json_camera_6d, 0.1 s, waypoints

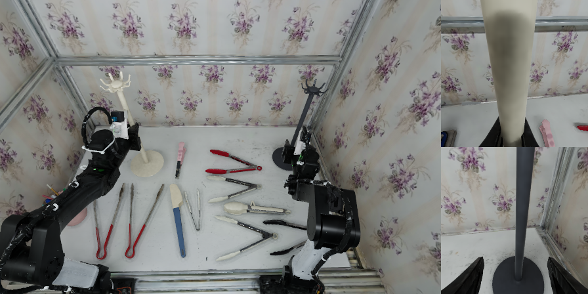R 305 -14 940, 13 -67 73, 99 11 -8, 70. L -309 -75 839, 13 -68 72, 99 11 -8, 17. Camera 891, 2 -65 -76
{"right": {"position": [0.305, -0.014, 0.940], "rotation": [0.023, -0.737, -0.675, 0.991, 0.105, -0.080], "gripper": 0.070}, "left": {"position": [-0.309, -0.075, 0.839], "rotation": [0.027, -0.720, -0.693, 0.991, 0.111, -0.076], "gripper": 0.017}}

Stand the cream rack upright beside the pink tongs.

{"right": {"position": [0.308, -0.020, 0.928], "rotation": [0.024, -0.711, -0.702, 0.989, 0.119, -0.087], "gripper": 0.070}, "left": {"position": [-0.309, -0.075, 0.839], "rotation": [0.028, -0.723, -0.690, 0.992, 0.107, -0.072], "gripper": 0.000}}
